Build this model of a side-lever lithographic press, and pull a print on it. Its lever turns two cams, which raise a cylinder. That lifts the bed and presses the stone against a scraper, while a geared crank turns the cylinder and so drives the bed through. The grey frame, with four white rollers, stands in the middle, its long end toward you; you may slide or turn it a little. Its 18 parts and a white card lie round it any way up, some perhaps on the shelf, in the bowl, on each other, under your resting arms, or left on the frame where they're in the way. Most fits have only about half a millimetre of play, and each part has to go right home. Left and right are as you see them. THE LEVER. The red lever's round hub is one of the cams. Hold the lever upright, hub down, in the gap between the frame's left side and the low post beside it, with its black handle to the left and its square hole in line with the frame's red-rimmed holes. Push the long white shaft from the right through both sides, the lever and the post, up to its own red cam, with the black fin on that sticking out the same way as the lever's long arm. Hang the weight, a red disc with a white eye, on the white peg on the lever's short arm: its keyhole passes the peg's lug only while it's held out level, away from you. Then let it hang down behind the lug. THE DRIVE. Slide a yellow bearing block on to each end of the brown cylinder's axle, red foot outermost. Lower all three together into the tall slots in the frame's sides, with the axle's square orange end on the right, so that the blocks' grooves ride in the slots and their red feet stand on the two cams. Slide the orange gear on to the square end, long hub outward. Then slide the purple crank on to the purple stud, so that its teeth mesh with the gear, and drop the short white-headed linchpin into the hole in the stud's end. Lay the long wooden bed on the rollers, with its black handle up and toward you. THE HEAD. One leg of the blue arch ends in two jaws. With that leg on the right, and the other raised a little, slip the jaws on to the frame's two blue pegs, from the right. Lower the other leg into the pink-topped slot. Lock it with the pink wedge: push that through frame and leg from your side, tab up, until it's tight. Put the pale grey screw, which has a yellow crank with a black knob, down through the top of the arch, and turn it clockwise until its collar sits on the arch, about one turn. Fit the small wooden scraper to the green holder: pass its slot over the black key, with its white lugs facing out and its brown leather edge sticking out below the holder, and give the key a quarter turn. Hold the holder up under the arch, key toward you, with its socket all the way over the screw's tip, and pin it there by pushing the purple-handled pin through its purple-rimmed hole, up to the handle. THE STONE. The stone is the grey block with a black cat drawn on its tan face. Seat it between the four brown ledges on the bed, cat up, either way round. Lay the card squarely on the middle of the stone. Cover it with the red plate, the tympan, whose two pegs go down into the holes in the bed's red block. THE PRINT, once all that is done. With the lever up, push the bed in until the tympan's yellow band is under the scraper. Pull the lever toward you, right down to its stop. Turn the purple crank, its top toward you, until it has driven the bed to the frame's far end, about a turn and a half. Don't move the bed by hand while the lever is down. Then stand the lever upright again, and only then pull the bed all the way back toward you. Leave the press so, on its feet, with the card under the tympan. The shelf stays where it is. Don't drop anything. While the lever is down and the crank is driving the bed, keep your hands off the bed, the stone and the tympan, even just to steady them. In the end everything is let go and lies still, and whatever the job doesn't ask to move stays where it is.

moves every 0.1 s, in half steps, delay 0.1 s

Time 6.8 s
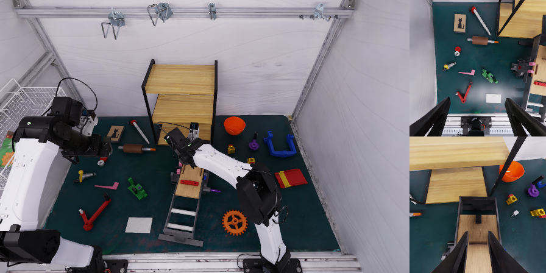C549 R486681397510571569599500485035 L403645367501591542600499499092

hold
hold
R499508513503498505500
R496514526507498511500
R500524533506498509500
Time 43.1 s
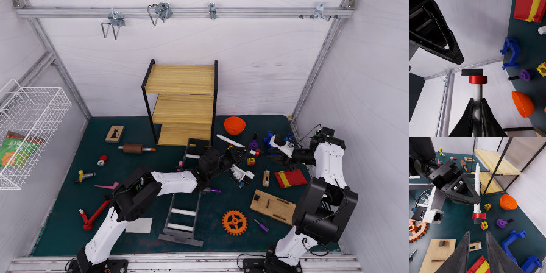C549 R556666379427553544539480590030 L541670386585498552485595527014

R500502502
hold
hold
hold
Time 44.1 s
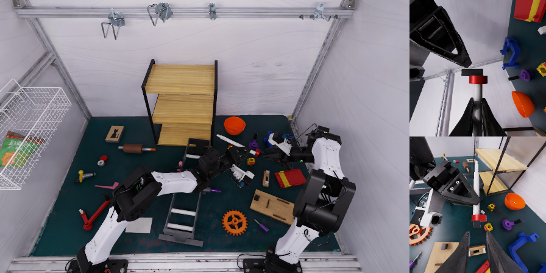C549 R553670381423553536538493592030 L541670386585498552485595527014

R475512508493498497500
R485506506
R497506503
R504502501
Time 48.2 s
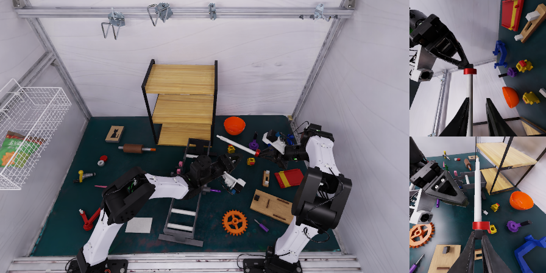C549 R551672382424556533538496593012 L529675380583508555480596518033

L376498418435456522500
L352514406425448524500
L336534405420442527500
L321554413414436529500
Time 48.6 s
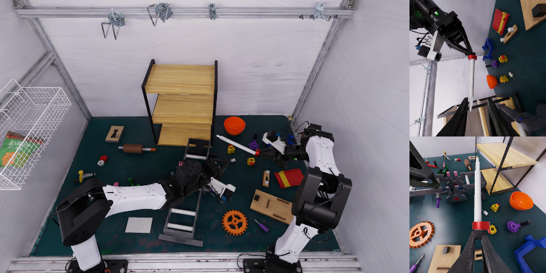C549 R550671382424556533538496593012 L508666362569533564475594479033

L313568413411432531500
L306572419410426529500
L302572420410424529500
L302562426413422525500
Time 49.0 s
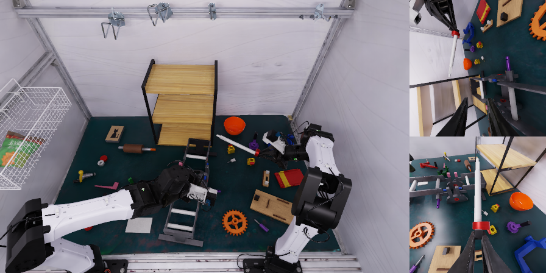C549 R550671382424555533538496593012 L483670351545564562481575436033

L306548429417420522500
L307544433418420519500
L312542434418420517500
L318546434419422515500
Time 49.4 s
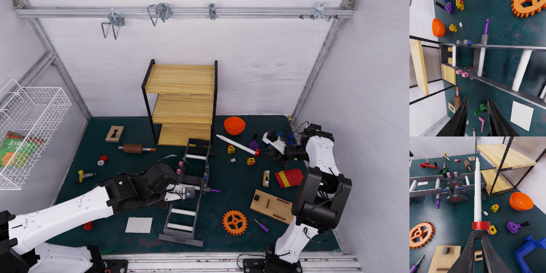C549 R550671382424555533538496593012 L460674346522584549506549413033

L324542435419424515500
L330544442423424514500
L338544450425426512500
L343550461427428511500
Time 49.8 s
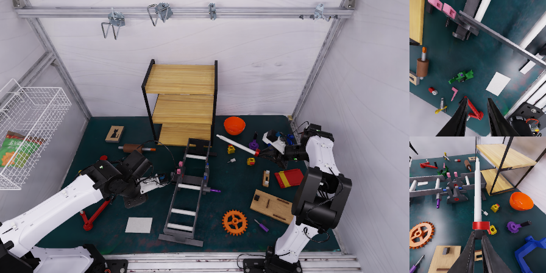C549 R550671382424555533538496593012 L433680344503597523545519413033

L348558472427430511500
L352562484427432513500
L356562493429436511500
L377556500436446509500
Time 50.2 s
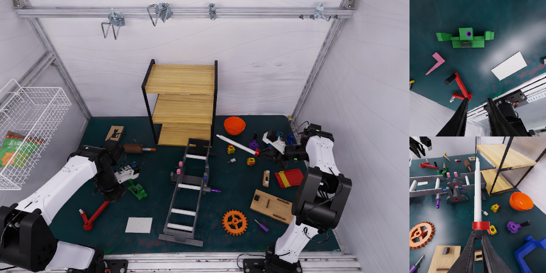C549 R550671382424555533538496593012 L406692347495599489579497439033

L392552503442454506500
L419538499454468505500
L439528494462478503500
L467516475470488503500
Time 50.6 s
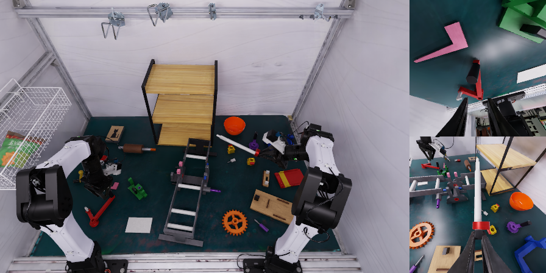C549 R550671382424555533538496593012 L391702353500595469592488462033

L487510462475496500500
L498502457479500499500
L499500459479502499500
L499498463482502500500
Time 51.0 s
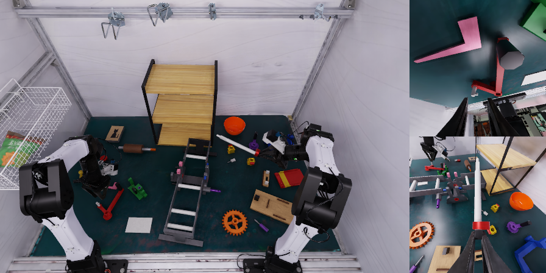C549 R550671382424555533538496593012 L389704353500594466593487464033

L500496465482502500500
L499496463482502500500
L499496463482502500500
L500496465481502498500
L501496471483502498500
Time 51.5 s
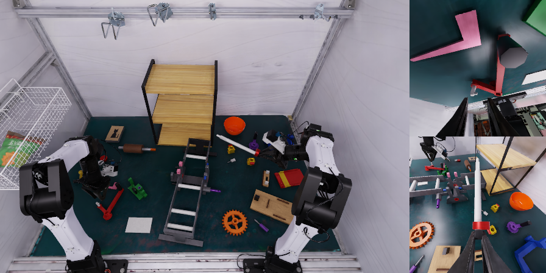C549 R550671382424555533538496593012 L389704350500593463592486465033

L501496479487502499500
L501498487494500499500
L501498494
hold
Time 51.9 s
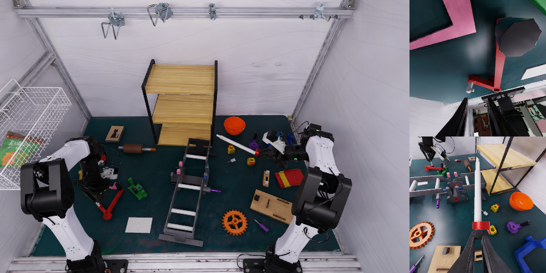C549 R550671382424555533538496593012 L389704348500591459592484465033

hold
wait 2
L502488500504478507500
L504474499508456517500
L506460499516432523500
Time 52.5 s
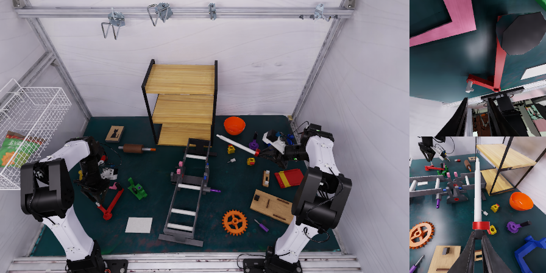C549 R550671382424555533538496593012 L389704348500591458595487471033

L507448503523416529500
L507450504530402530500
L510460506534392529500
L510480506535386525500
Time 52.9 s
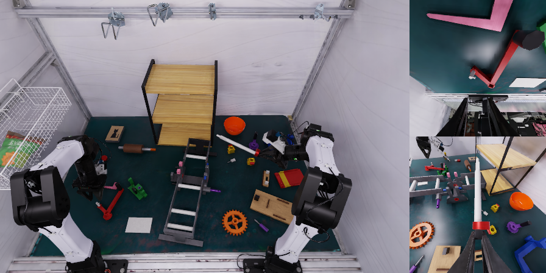C549 R550671382424555533538496593012 L389696347501595469599503512033

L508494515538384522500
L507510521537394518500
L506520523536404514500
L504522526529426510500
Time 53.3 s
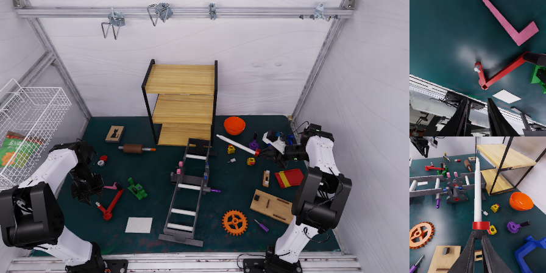C549 R550671382424555533538496593012 L390697343503599483578508562033

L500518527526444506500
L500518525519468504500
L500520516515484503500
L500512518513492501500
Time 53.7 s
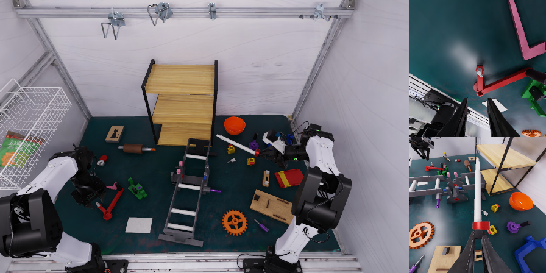C549 R550671382424555533538496593012 L391701343503599487567508574033

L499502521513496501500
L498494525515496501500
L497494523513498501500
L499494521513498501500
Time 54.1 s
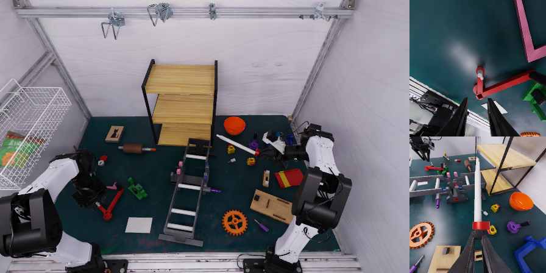C549 R550671382424555533538496593012 L391702343504599487566507575033

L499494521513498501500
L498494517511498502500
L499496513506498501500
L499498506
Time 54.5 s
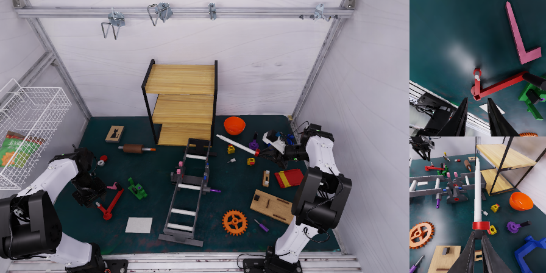C549 R550671382424555533538496593012 L391701345503600492565504576033

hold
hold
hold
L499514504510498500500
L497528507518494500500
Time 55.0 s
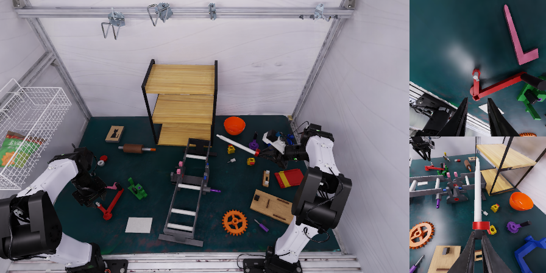C549 R550671382424555533538496593012 L391702345503600493565503576033

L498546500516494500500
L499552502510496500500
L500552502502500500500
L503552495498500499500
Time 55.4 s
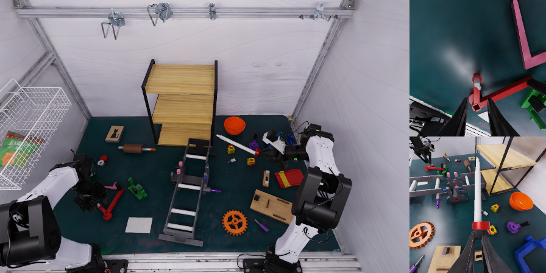C549 R550671382424555533538496593012 L391709344504600499563498578033

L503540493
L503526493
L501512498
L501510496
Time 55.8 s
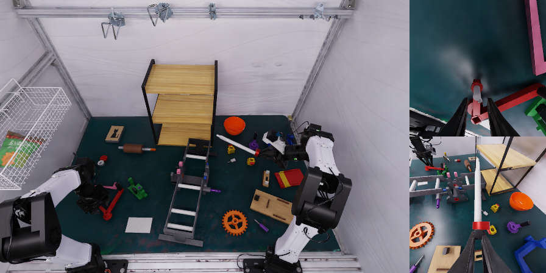C549 R550671382424555533538496593012 L391712344504600499563498578033

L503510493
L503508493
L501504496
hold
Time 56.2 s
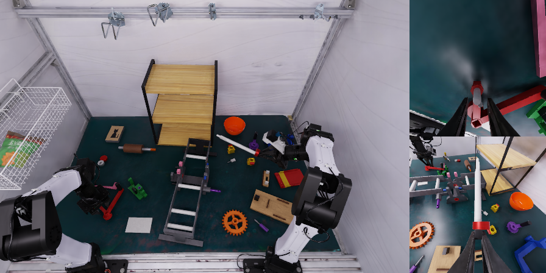C549 R550671382424555533538496593012 L391713343504600498563499578033

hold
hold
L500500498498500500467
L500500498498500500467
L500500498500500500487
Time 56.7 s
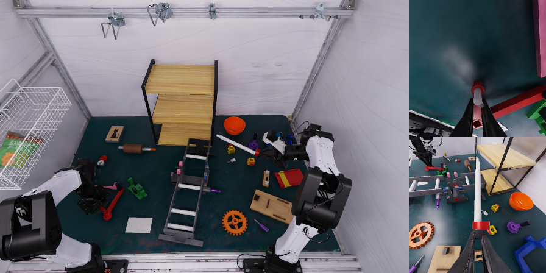C549 R550671382424555533538496593012 L391713343504600498563499578011

L500498498500500500489
L500498498500500500489
L500500498500500500489
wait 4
L501492494498502500490
L503484487496502499490
L505460488493508497490
L506438492493514497490
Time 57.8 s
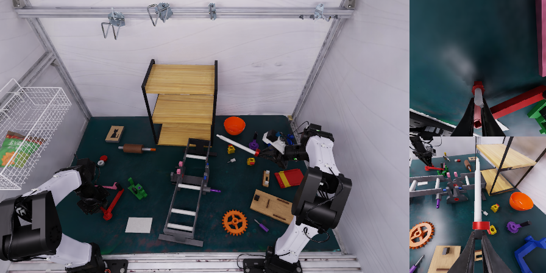C549 R550671382424555533538496593012 L391713341505600495563501577011

L509408520500532498490
L513390544508548498490
L519398572514570499490
L527416588514588499490
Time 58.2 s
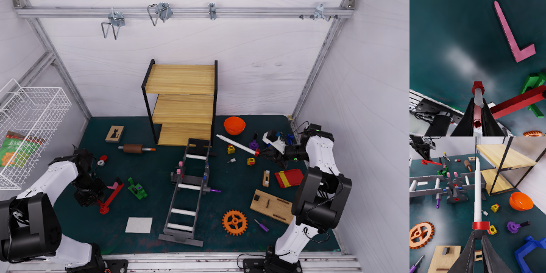C549 R550671382424555533538496593012 L392698349504600498576498565011

L531448597513598501490
L533468603511602502490
L533480605513602503490
L534484609515604503490
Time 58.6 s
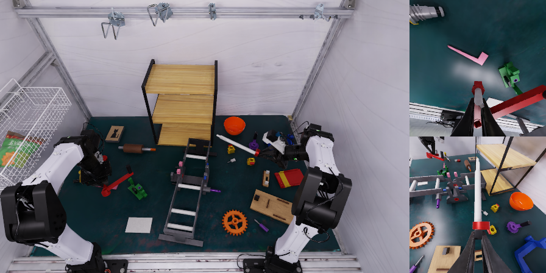C549 R550671382424555533538496593012 L397692365504600502597496523011

L535490611517604504490
L535494615520604506490
L535506621522604505490
L537514629524604507490
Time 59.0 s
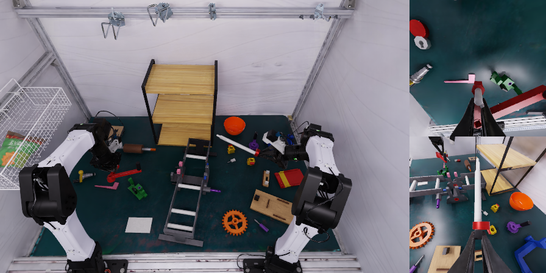C549 R550671382424555533538496593012 L402693381504600505597498474011

L536536625524594507490
L536554619524584507490
L530560592519562504490
L524558575517544502490
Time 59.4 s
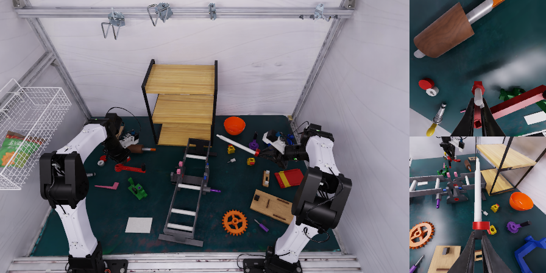C549 R550671382424555533538496593012 L406703395504600508579502438011

L520542557516530500490
L517534545516522498490
L518534531510516498490
L517538521506512499490
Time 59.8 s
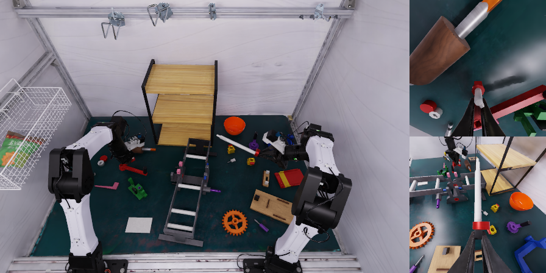C549 R550671382424555533538496593012 L407709399504599511572505430011

L516530517503510497490
L516518515503508497490
L514506517505506497490
L514504517505506497490
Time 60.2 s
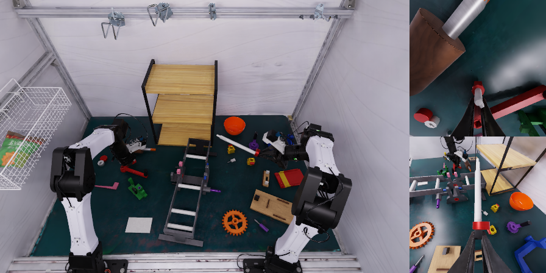C549 R550671382424555533538496593012 L407712399504599510570504429011

L514504517505506497490
L514504517505506497490
L514504517505504497490
L512504516505504497490
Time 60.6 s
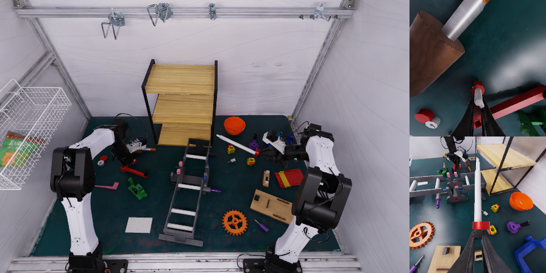C549 R550671382424555533538496593012 L408712400504599511569505428011

L509504512
L506504507
L503504503
L502506501
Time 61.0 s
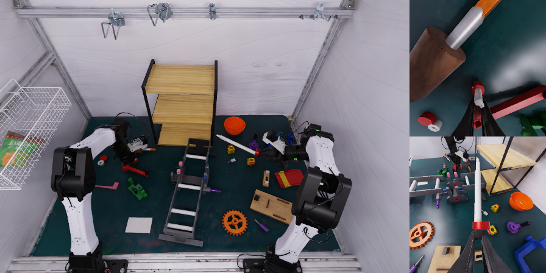C549 R550671382424555533538496593012 L408712401505599512568506427011

L502506500
L502506500
L502506500
L502504500
L502504500
L502504500
L501504498
L501504498
L501504498
L500502500500500500532
L500500500500500500532
L498498499500500500523
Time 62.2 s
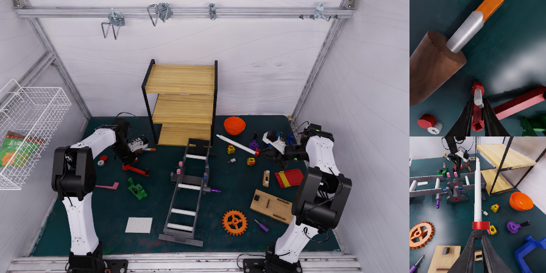C549 R550671382424555533538496593012 L410715402506599512568505427041

L492482494
L488474493
L487474491
L487474489
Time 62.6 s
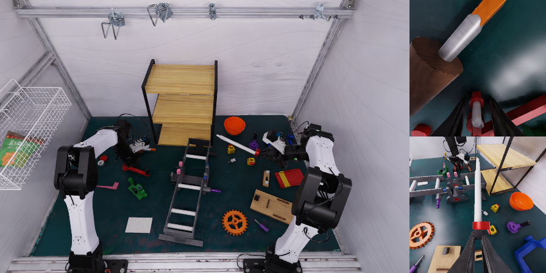C549 R550671382424555533538496593012 L410716402508599513568504427042

L486476491
L488476493
L490476494
L493478497
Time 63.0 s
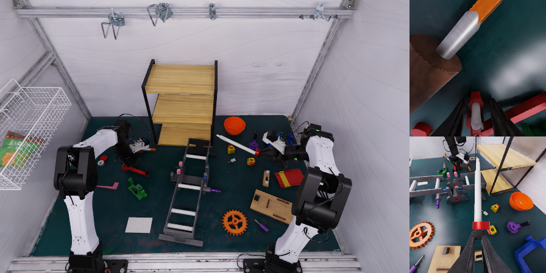C549 R550671382424555533538496593012 L410714401507599512568504427042

L494488501
L496498501
hold
hold
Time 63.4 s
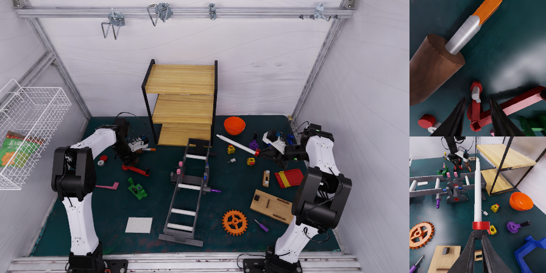C549 R550671382424555533538496593012 L409712401506599513568506427042

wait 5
L500494498498500500500
L498488492496500501500
L497472488496494501500
L495458489497490503500
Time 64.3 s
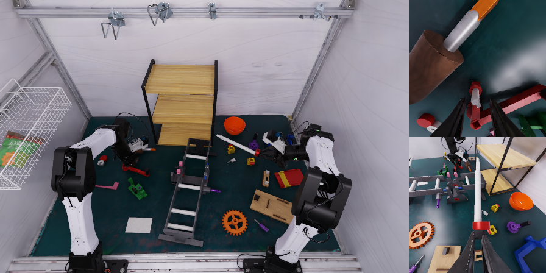C549 R550671382424555533538496593012 L409712400505599511568504427042

L495448481497472505500
L495444472500454508500
L500446457499434513492
L504456448497420515492
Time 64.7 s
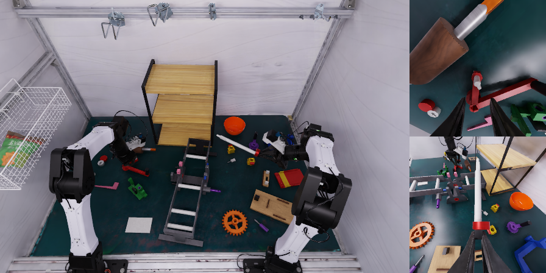C549 R550671382424555533538496593012 L407705398500599511579507439039

L509470436498406517495
L509478434499396521500
L507480441506390525500
L505478452513386528500
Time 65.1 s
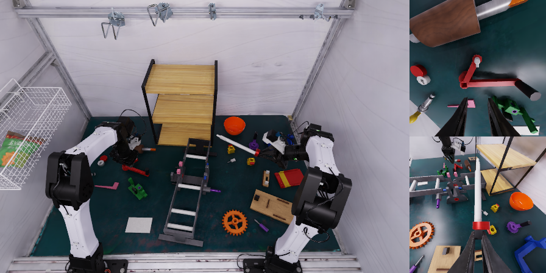C549 R550671382424555533538496593012 L410701389488599508597514478034

L505480460521386530500
L502482467528388530500
L502484473534392531500
L499486480538396532500
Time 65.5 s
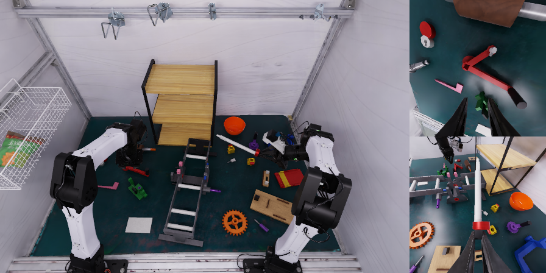C549 R550671382424555533538496593012 L413699385472596507592525529034

L500490490542402531500
L500496498546408530500
L501504512548416530500
L500510518548422528500
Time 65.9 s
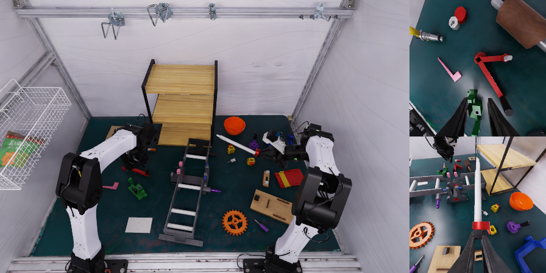C549 R550671382424555533538496593012 L415697384457590511567523570034

L500512525547430526500
L501512529547438524500
L501512529538452522500
L502514526531466517500
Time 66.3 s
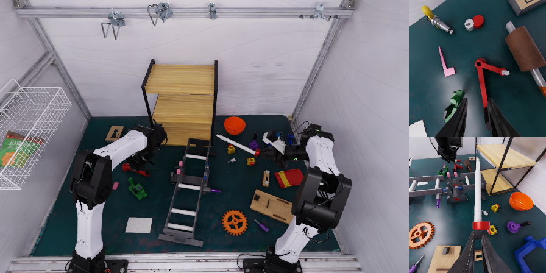C549 R550671382424555533538496593012 L418700389446583516539508592034

L489518513516480515500
L479520505505490513500
L480518503501494512500
L485518497498498511500
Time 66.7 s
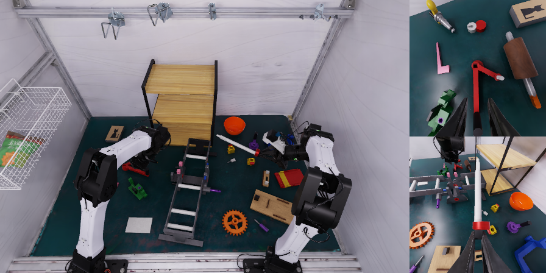C549 R550671382424555533538496593012 L418701391444581517534504594034

L486518495496498511500
L486516495496498511500
L486514495496498511500
L486514495496498511500
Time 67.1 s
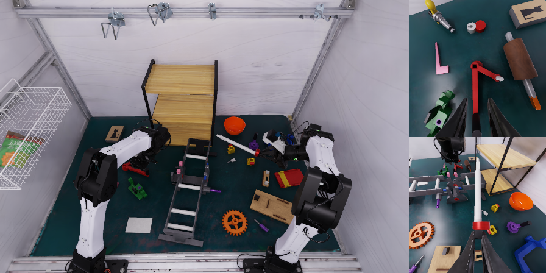C549 R550671382424555533538496593012 L417701391443580517534504594034

L488512495496498509500
L492508494497500505500
L495502495
L497500497
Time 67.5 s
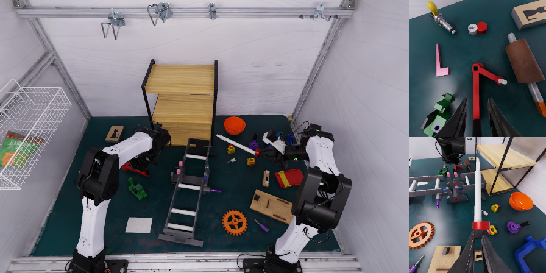C549 R550671382424555533538496593012 L416703390440579516533506594034

hold
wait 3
L489516507498496499500
L477534516496494499500
L466548514494494499500
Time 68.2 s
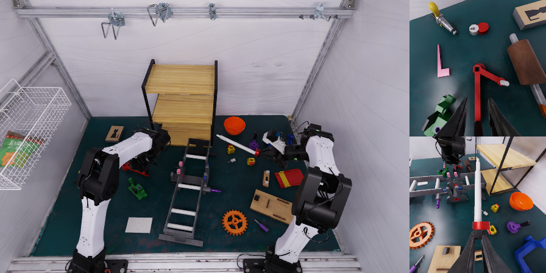C549 R550671382424555533538496593012 L414704390440578514531507595034

L465554510494496499500
L481536507
L497520505
L506512507
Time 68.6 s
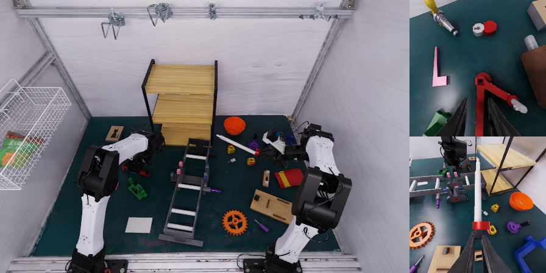C549 R550671382424555533538496593012 L408710391439578510528510595034

L507510504
L507510503
L507510503
L506510501
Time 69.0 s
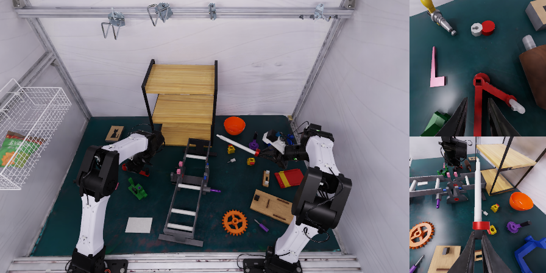C549 R550671382424555533538496593012 L409710392439578511529509595034

L506508501
L504504499
hold
hold
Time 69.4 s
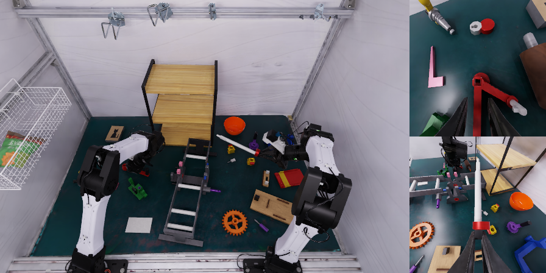C549 R550671382424555533538496593012 L409711392439578511529510595034

hold
L502500500500500498466
L502500500500500498466
L502500500500500500487
L502500500500500500489
